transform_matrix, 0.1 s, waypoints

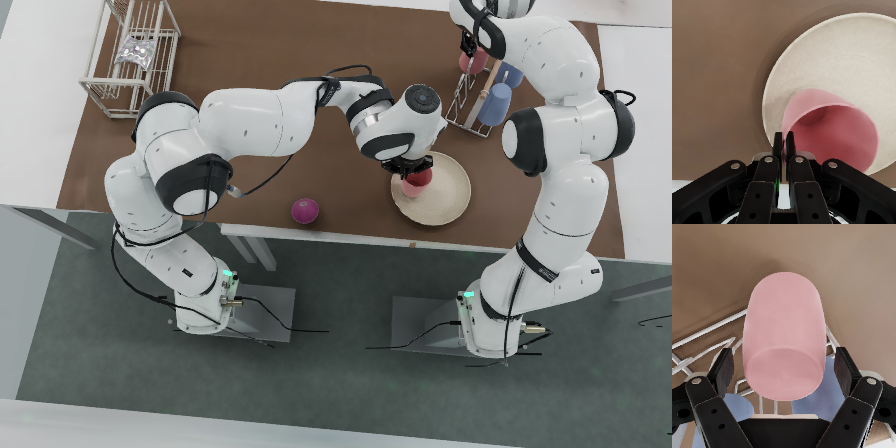R 683 -324 136, 0 -14 -99, 68 -73 10, 80. L 282 -125 110, -1 -5 -100, 8 -100 4, 6. Camera -217 21 1193, 31 2 -95, 8 -100 1
right matrix: 0.734 0.679 0.002 0.683 0.673 -0.726 -0.141 -0.324 -0.094 0.105 -0.990 0.136; gripper: 0.080
left matrix: 0.997 0.079 -0.012 0.282 0.078 -0.996 -0.045 -0.125 -0.015 0.044 -0.999 0.110; gripper: 0.006

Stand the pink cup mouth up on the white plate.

right matrix: 0.735 0.678 0.003 0.686 0.671 -0.727 -0.143 -0.323 -0.095 0.107 -0.990 0.136; gripper: 0.039
left matrix: 0.997 0.080 -0.007 0.282 0.079 -0.996 -0.050 -0.125 -0.011 0.049 -0.999 0.110; gripper: 0.047
